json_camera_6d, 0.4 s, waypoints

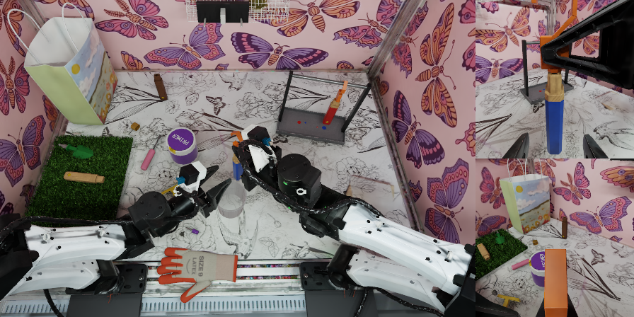R 0 -24 669, -66 -56 50, 75 -57 34, 10. L -41 42 702, 75 -57 33, 66 63 -41, 46. Camera 849, 2 -48 -88
{"right": {"position": [0.000, -0.024, 0.669], "rotation": [-0.097, -0.601, -0.794, 0.747, -0.571, 0.341], "gripper": 0.010}, "left": {"position": [-0.041, 0.042, 0.702], "rotation": [-0.023, -0.529, -0.848, 0.659, 0.630, -0.411], "gripper": 0.046}}

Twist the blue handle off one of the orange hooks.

{"right": {"position": [0.000, -0.024, 0.669], "rotation": [-0.096, -0.598, -0.796, 0.746, -0.573, 0.340], "gripper": 0.000}, "left": {"position": [-0.024, 0.030, 0.707], "rotation": [-0.019, -0.532, -0.846, 0.667, 0.624, -0.407], "gripper": 0.046}}
